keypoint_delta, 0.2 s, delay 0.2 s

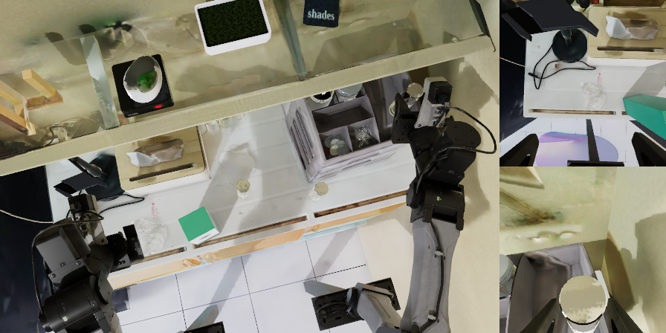R 324 816 323, -5 36 93, 100 1 5, 46. L -272 837 46, -12 89 43, 96 0 27, 92. Camera 1096, 0 98 22, 100 0 0

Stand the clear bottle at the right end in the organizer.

R491509433467498489474498508 L500500500
